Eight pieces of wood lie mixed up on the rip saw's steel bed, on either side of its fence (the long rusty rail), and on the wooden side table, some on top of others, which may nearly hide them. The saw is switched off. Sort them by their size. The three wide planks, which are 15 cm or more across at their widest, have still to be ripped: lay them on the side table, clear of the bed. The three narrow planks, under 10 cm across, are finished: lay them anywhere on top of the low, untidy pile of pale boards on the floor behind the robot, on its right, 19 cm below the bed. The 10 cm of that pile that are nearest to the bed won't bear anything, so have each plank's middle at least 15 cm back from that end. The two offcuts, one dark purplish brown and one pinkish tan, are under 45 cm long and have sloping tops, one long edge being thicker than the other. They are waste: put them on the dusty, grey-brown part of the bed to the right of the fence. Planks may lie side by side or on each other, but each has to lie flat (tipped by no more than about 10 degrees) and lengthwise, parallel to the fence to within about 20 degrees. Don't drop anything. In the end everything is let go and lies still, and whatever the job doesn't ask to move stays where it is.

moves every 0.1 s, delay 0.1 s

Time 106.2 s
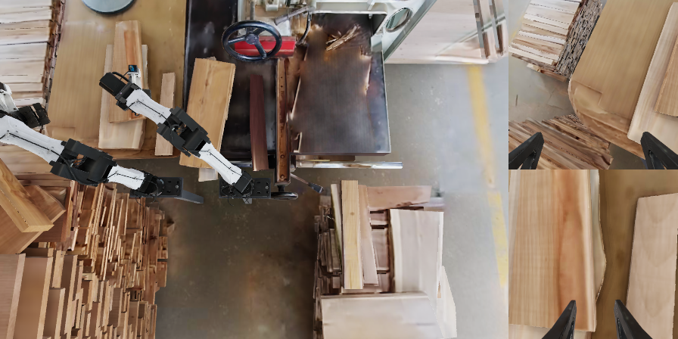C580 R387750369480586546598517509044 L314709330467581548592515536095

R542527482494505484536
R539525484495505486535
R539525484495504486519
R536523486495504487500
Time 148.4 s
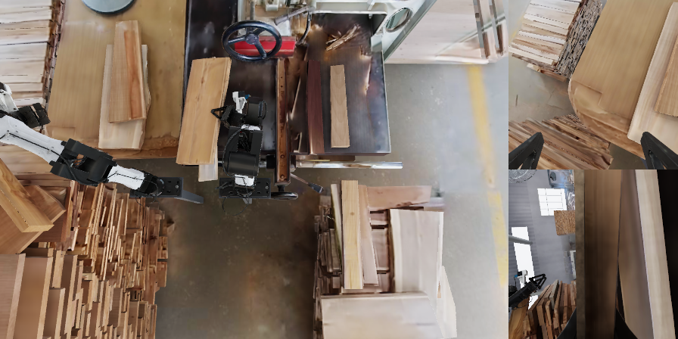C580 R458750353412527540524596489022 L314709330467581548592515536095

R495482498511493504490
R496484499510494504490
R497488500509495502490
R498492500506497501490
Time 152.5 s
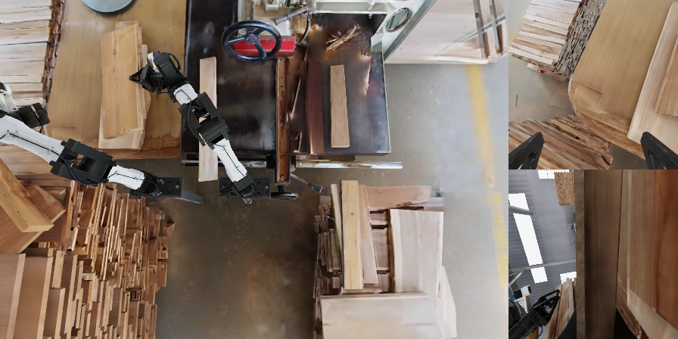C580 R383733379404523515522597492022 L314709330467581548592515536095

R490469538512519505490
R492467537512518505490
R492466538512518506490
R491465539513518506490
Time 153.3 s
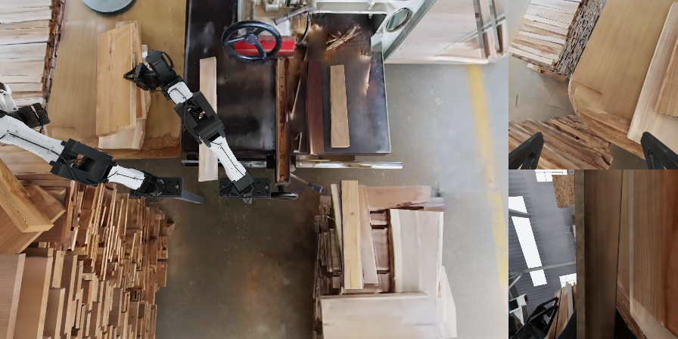C580 R377734381404524516523597490022 L314709330467581548592515536095

R498464535513517506490
R499463536514517507490
R499463536514517507490
R499462536514517507490
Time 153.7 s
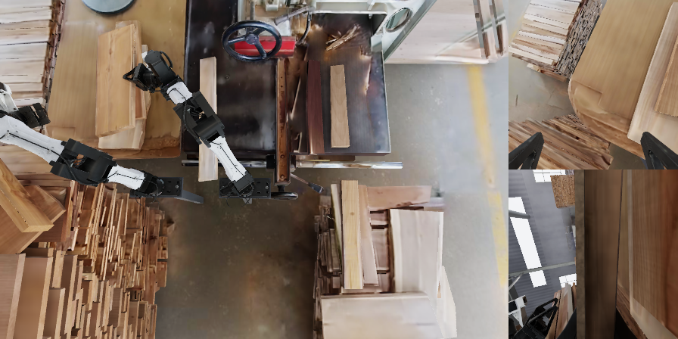C580 R377734381405525516523597489022 L314709330467581548592515536095

R500464535514517507490
R501469531513516506490
R502476526511514505490
R503482521509512504490
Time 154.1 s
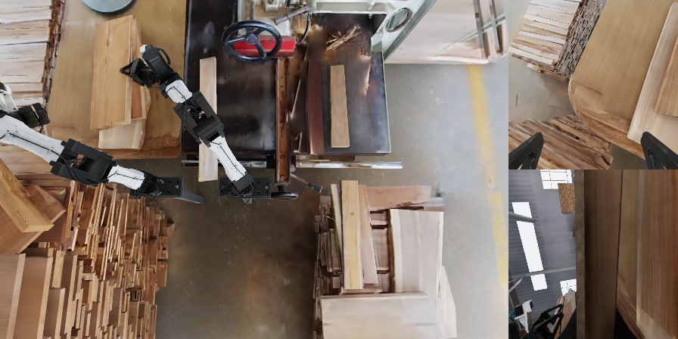C580 R376729385405522523520598493022 L314709330467581548592515536095

R503485517508510504490
R502484514508508504490
R501484511508506504490
R500483507507504505490
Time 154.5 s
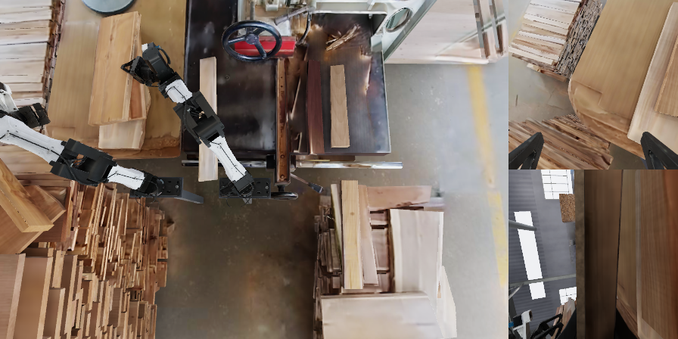C580 R377729388407522530521597493022 L314709330467581548592515536095

R499483504507502505490
R498483502507500505490
R498483501507499505490
R498483500507499505490
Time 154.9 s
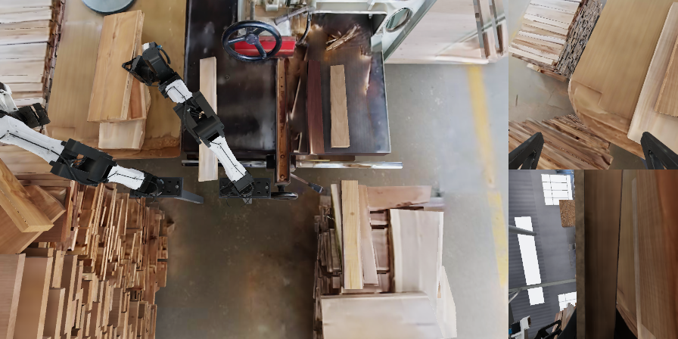C580 R378730389408523533522597492022 L314709330467581548592515536095

R498483500507499505490
R497491500507498504490
R497499500507498504490
R497510500507497502490
R497520500507497501490
R497531499507496500490
R497540499506496499490
R497546497505495498490
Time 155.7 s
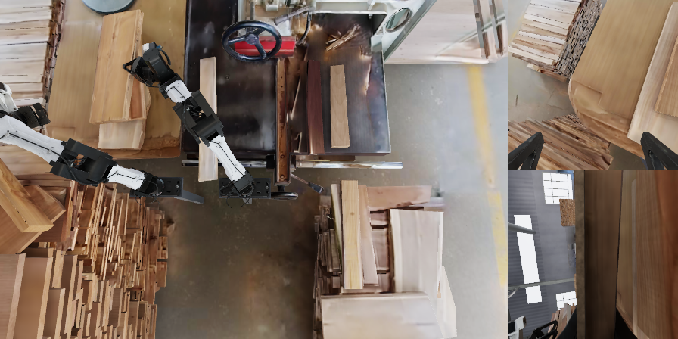C580 R377734390408523532523597496022 L314709330467581548592515536095

R498545496504495498490
R498533496504496500490
R499526496505496501490
R498518496507496502490
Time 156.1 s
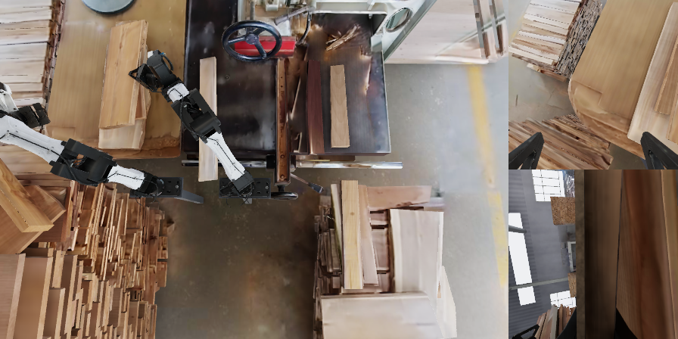C580 R377746389409529531529596493022 L314709330467581548592515536095

R497513497508496503490
R497513496507496503490
R498515496506496503490
R498517495505496503490
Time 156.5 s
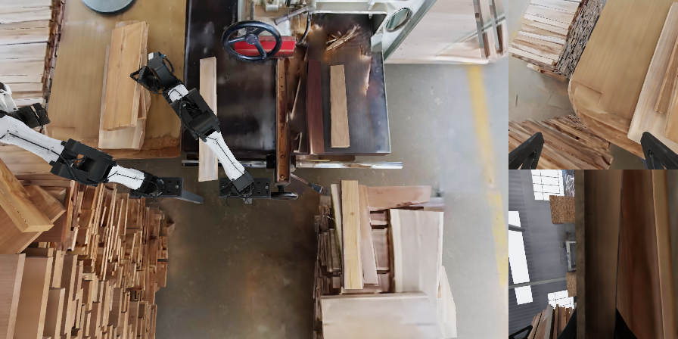C580 R377748390409528531529596496022 L314709330467581548592515536095

R499518495504496502490
R499519494504496502490
R499518494504497502490
R499519493503497502490
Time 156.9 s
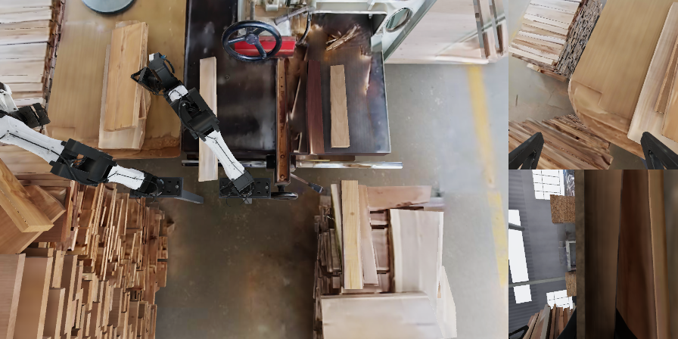C580 R377750390409528531529596497022 L314709330467581548592515536095

R500518493503497501490
R500517493502497501490
R500516494502497501490
R500516494502497501490
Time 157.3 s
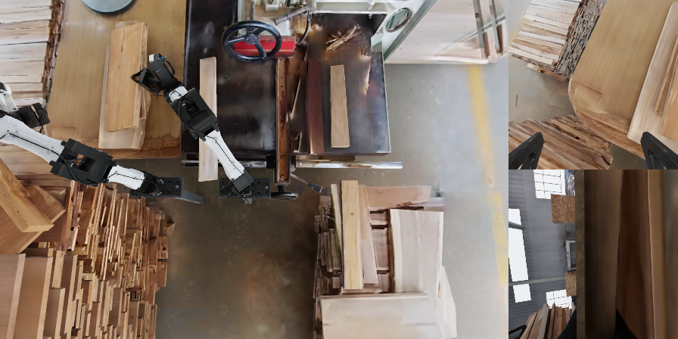C580 R377751390409527531528596499022 L314709330467581548592515536095

R500515494502497501490
R500515494501497501490
R500513494501497501490
R500510494
R500508495
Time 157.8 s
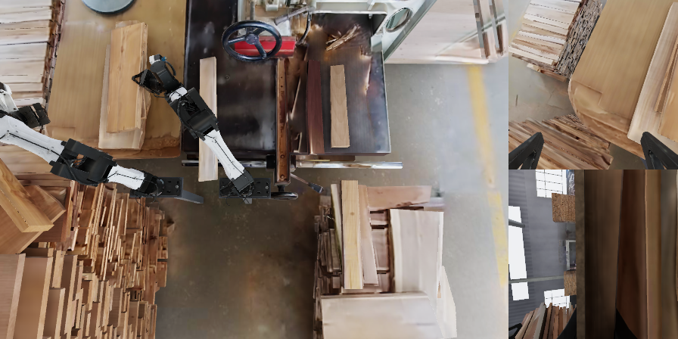C580 R377753390409526531528596502022 L314709330467581548592515536095

R500507496
R500506497
R501505498
R501504499
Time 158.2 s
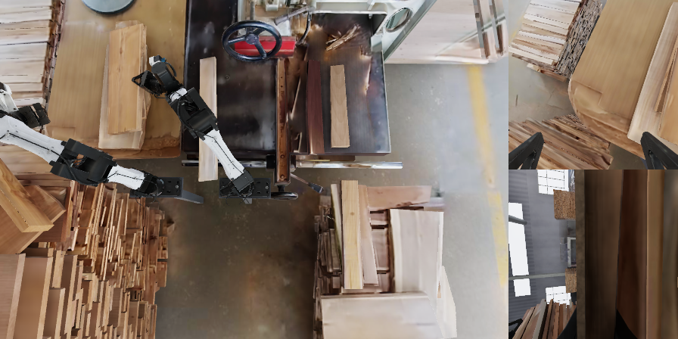C580 R376753388408525529527596502022 L314709330467581548592515536095

R502504500
R501503501
R501503501
R500503501499501497507
R499502501500501495500
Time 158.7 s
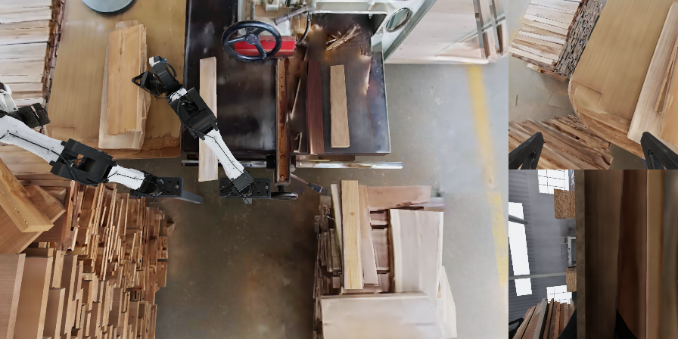C580 R376753388407525528526596502022 L314709330467581548592515536095

R498503501500501492515
R497503501500501489515
R496506501501502484523
R495508502502502480513
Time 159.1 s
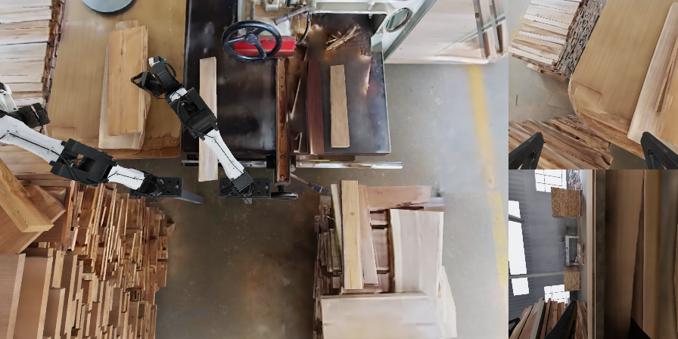C580 R376754388408527527529596503040 L314709330467581548592515536095

R498511500502503477514
R503513499502503476508
R515513499500504479505
R526511500499505483500
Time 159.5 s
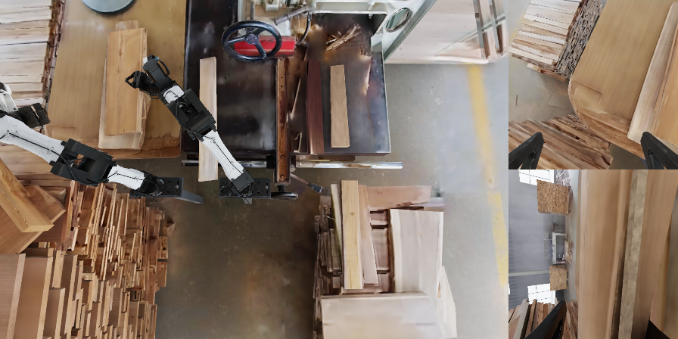C580 R373756387411537526541591507058 L314709330467581548592515536095

R531506500499505487500
R533505500498505489500
R531506500497505490500
R526506502497505491500
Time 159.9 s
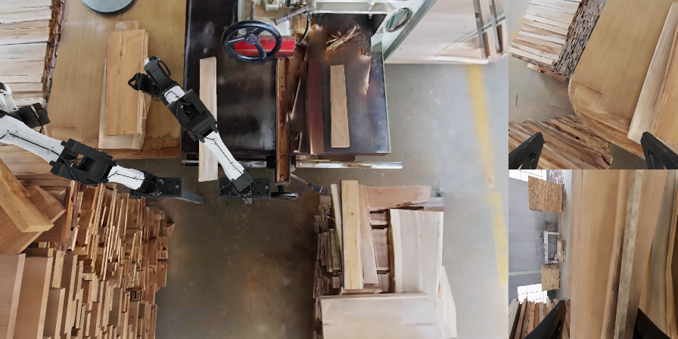C580 R376757386413542527545589508059 L314709330467581548592515536095

R524505501497505491500
R523503501498504492500
R524501501498504492500
R524501501498504493500
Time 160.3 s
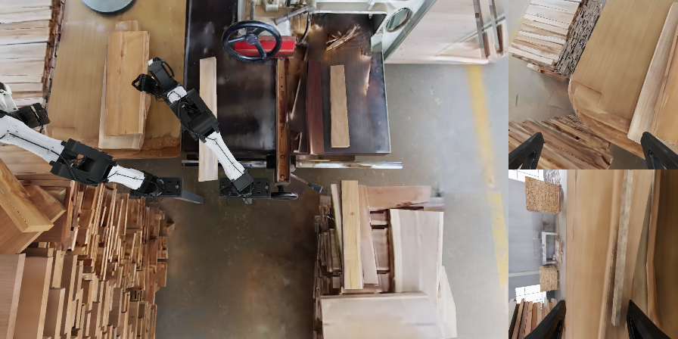C580 R379758385414543527546588508059 L314709330467581548592515536095

R524501501498504493500
R521501501497504493500
R517501501497504493500
R516511499495504491500
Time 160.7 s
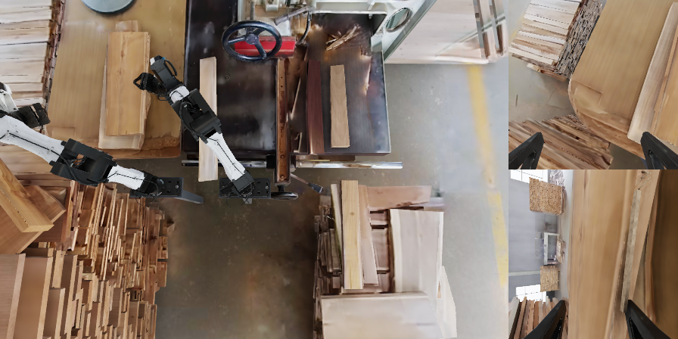C580 R381753386413540528544589511059 L314709330467581548592515536095

R517525497492505489500
R517525497492504489500
R515523497493504490500
R516527495491504489500
